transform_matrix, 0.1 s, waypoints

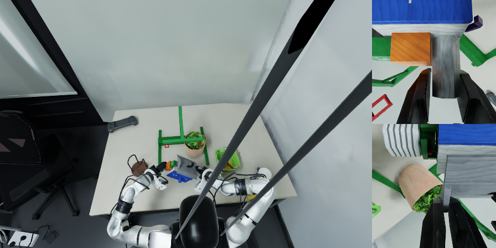R 305 -35 197, 67 40 -62, 10 78 62, 5. L 324 143 214, 73 -50 -46, -4 64 -77, 24. Camera -59 41 1023, 62 -3 -78, -6 -100 -1
right matrix: -0.732 0.100 0.674 0.305 0.478 0.780 0.404 -0.035 -0.485 0.618 -0.619 0.197; gripper: 0.005
left matrix: -0.677 -0.037 0.735 0.324 -0.580 0.641 -0.502 0.143 -0.453 -0.766 -0.456 0.214; gripper: 0.024

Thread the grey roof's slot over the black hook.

right matrix: -0.723 0.100 0.684 0.305 0.489 0.773 0.404 -0.029 -0.488 0.626 -0.608 0.187; gripper: 0.000
left matrix: -0.675 -0.035 0.737 0.324 -0.582 0.638 -0.504 0.144 -0.452 -0.769 -0.451 0.214; gripper: 0.000
